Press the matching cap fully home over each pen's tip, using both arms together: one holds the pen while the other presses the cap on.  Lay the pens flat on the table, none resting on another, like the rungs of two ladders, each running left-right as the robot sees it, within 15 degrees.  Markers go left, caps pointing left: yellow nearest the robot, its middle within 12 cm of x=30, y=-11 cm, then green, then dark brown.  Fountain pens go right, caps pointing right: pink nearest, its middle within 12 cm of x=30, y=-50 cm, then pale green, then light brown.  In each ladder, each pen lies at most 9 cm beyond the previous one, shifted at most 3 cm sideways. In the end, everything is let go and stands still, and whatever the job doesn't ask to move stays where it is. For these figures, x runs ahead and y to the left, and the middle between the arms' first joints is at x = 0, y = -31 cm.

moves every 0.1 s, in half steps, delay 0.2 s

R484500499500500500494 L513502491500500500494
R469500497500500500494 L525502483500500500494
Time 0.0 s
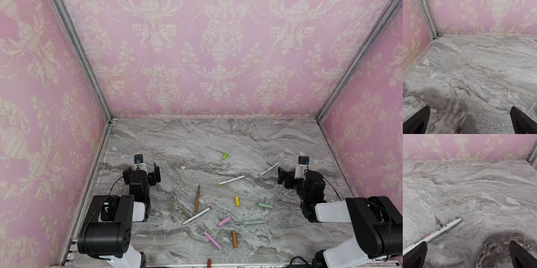C551 R601708374500541591600501499093 L442706374481536591598505518093

R447502493493508500487 L545504466494500499487
R435504491485520503487 L555500457491498497487
R444502493476532504487 L559492452481496494487
R461492496473544504487 L555498450473494492487
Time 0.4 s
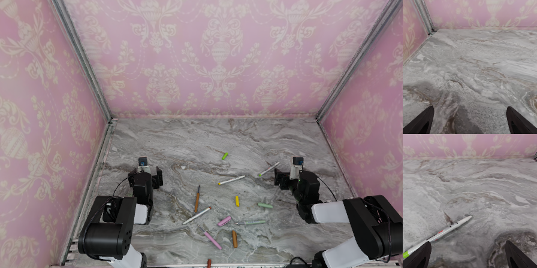C551 R593710372498544590600501502080 L447708371484539591599506515080

R478492493469552504487 L551512443458494492487
R483502483466554504487 L551520443451494493487
R486512473462556505487 L551522440448494495487
R487524468459554504487 L549526434445494494487
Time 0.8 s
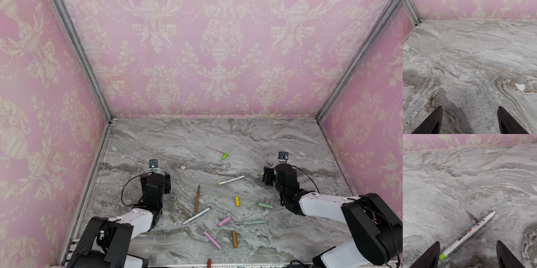C551 R581708374507554584599504489061 L460706365489550586599503511061

R488532465456554504487 L549528430444494497487
R487530460456552504487 L547522428444494497487
R486524459457550505487 L547518428446496499490
R485520457459550507491 L546520426444496500495
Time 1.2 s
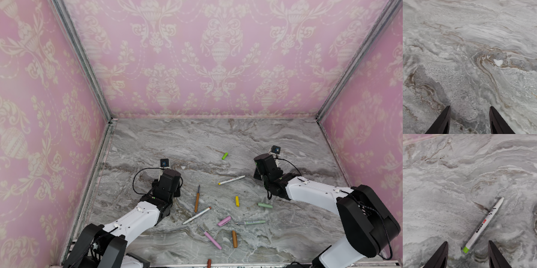C551 R572708374519568571595506468042 L471708357494569572600501508041

R484516455460548509500 L548526423441498499500
R478516454458546510500 L553526419441500499500
R473518451459544514500 L553522419441500499500
R470518450459544514500 L556518420443500498500
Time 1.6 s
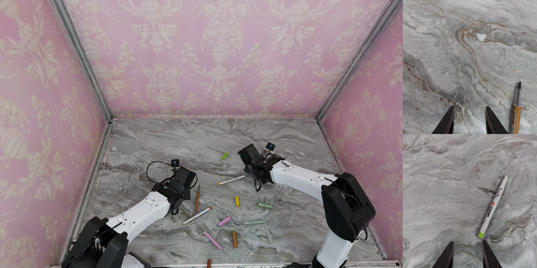C551 R566709374527580554585507448031 L481709350496584554600500506034

R468516447460544516500 L555516418441500499500
R466514448459542519500 L554514416441500499500
R466512448460542520500 L554512416442502501500
R466512448460542520500 L553512415442502501500
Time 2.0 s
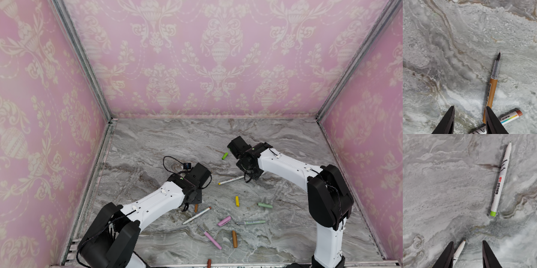C551 R558710373525590536572507431031 L493711342500595532600499503034

R462512449463542521500 L549508417451502503500
R462512449464540522500 L545506420459500504500
R460510450466540524500 L533504431470498506500
R457508452468538524500 L523502445479496505500
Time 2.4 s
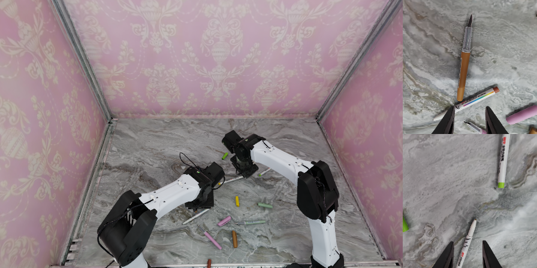C551 R549711371516596521557508418031 L504713333503599510600497501034

R471506459473530517500 L505500462485496506500
R475508461476524512500 L496498473489496508500
R478506462480518506500 L492498481490496507500
R479506466481516504500 L490500482491498508500
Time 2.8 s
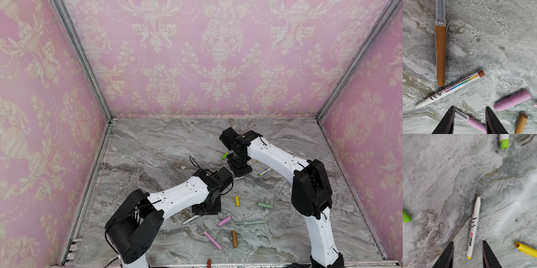C551 R542711369504599510541508409031 L509713327504600503600496501034

R480506468482512503500 L490500482491498508500
R486506469484510501500 L489500484491500508500
R491506470486508497500 L490500485493500507500
R492506471487506495500 L492500489495500503500
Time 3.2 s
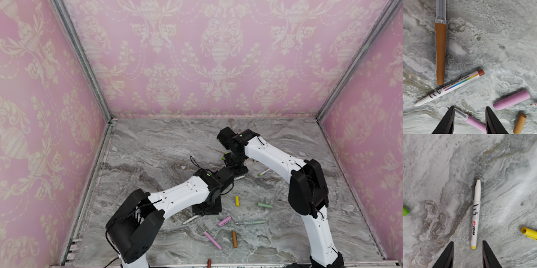C551 R537711368498600507534507406031 L509713327503600502600497502034

R491506472488504494500 L495500493
R493508473488502494500
R502506472488502494500
R508506473488502494500
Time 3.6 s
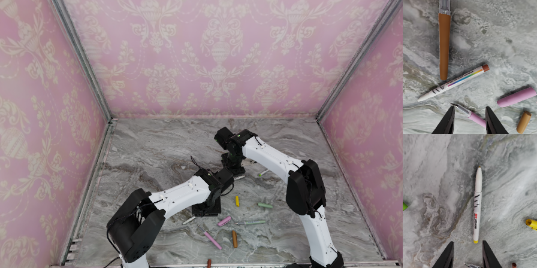C551 R534711367496600506532507405031 L508713325501600500600499502034

R510506476490502492500
R510504476489500491500
R512506475489500491500
R513506476489500491500
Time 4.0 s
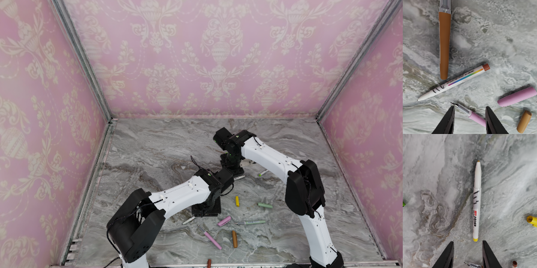C551 R533711367496600505531506405031 L508713325501600499600499502034

R511506478490500492500
R509504484494500495500
R506502491
R502500496
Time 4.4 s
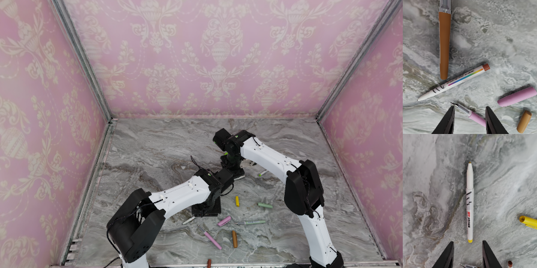C551 R534712365499600502531502405031 L508713325501600499600499502034

hold
hold
hold
R505512504
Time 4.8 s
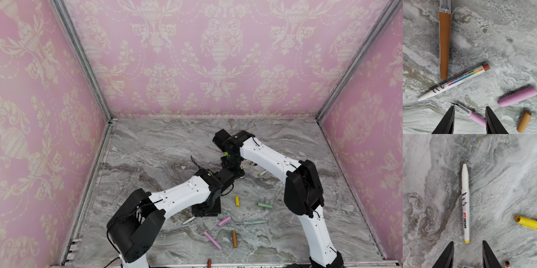C551 R535712364499600500531501405031 L508713325501600499600499502034

R507524507
R510538510
R509548516501502502500
R506550515
R504550517
R504540517
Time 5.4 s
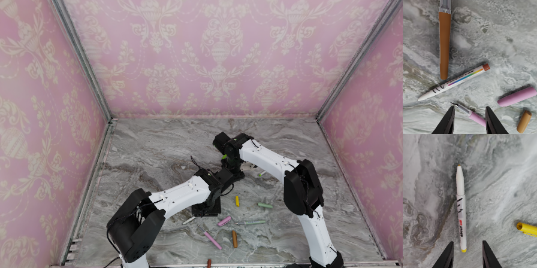C551 R535717363500600499531499405031 L508713325501600499600499502034

R503532518
R503522515
R502518513
R504516512
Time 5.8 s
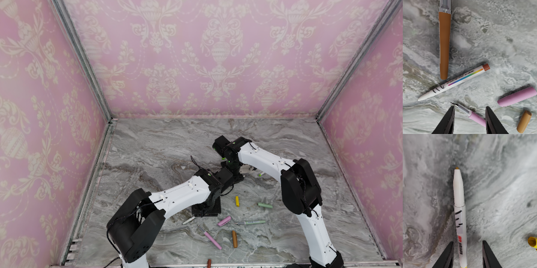C551 R535722364500600500531499405031 L508713325501600499600499502034

R505516511
R506514508
R507512507
R507510507500500500494
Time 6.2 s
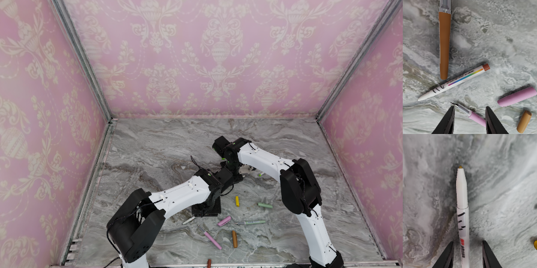C551 R535723364500600500531500405031 L508713325501600499600499502034

R506508508500500500494
R506506508500500500487
R505504507500500500487
R505500507502500499488
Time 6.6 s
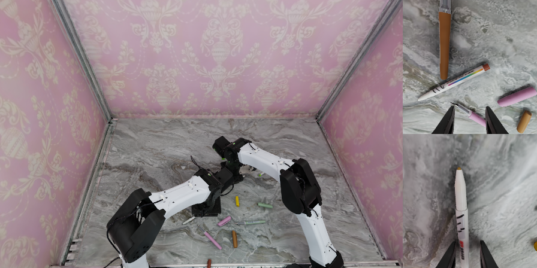C551 R535723364500600500531500405024 L508713325501600499600499502034

R503496505502500499491
R502480503502500499493
R502464503502500499494
R502436503502500499495
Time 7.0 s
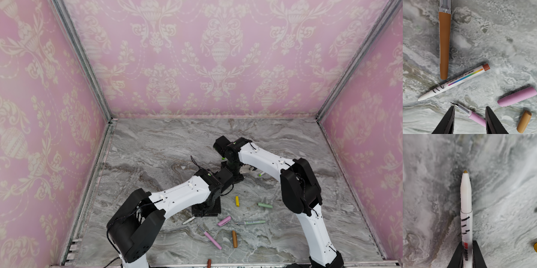C551 R536723364499600500531500405010 L508713325501600499600499502034

R502412503503498501495
R519410485506488501504
R535418463508478502500
R546430451514466503500
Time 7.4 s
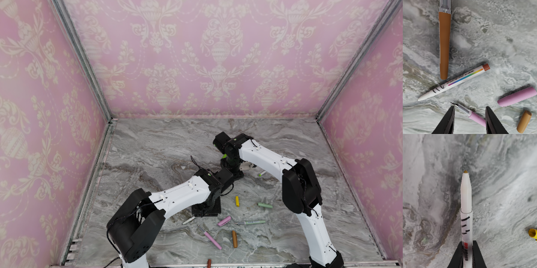C551 R535717365499600500531501405009 L508713325501600499600499502034

R542432459520458508500
R531442474526452513500
R525456483530448516500
R521466485530446518500
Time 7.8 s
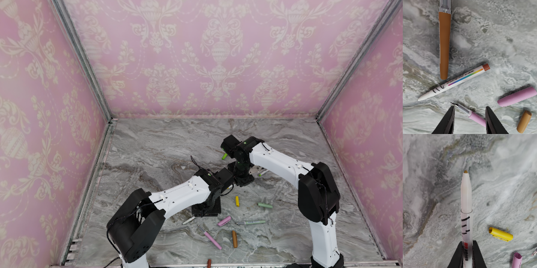C551 R543712356499600500545500411009 L508713325501600499600499502034

R518468487529444521500
R512466489529444524500
R511464488527444525500
R509466484527444525500
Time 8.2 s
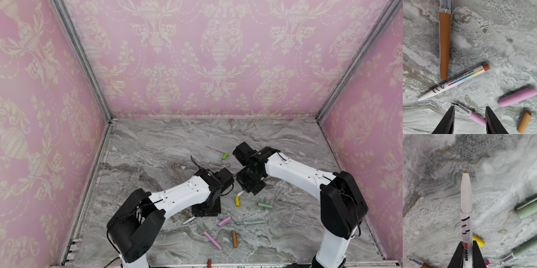C551 R550711349493600506565508425009 L508713325501600499600499502034

R507468483525442526500
R506468481525442529500 L512498504
R506470481523442530500 L524496510
R508470480522440531500 L547494519
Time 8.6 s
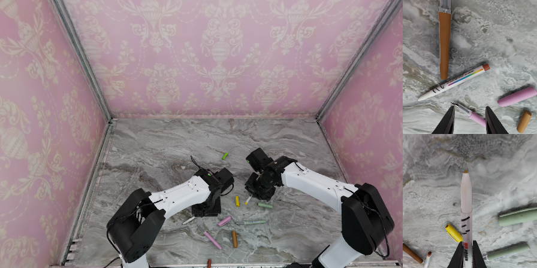C551 R555711343483598508580519444009 L508713325501600499600499502034

R507470478521440530500 L567494526
R506470474519438531500 L577496527
R507472471519438531500 L574496526
R507472468517438532500 L572496523
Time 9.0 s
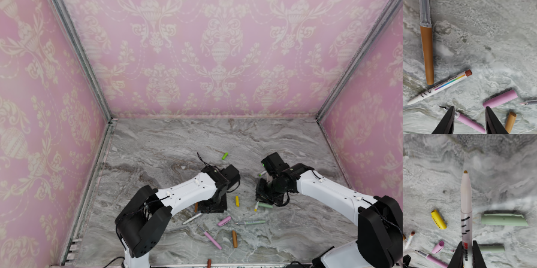C551 R561711338471596506589529465009 L515712329502600501600498501034

R509474464514438531500 L568496521
R510474459512438531500 L567498519496496505500
R511476453509438530500 L567498519496498505500
R512476448504438531500 L560500517496498505500
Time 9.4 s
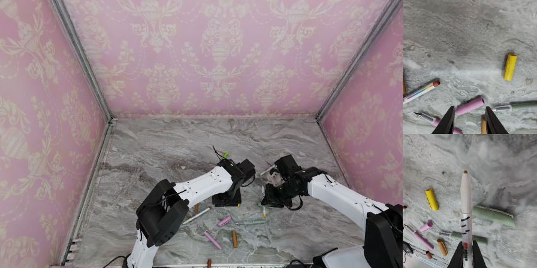C551 R565710334460591500591540489009 L528710334503600501600497501034

R513476445503436532500 L555502513496498505500
R515480441500438532500 L539504507497498507500
R515482441497438531500 L529504504496498508500
R516480443497438531500 L513506498496498508500
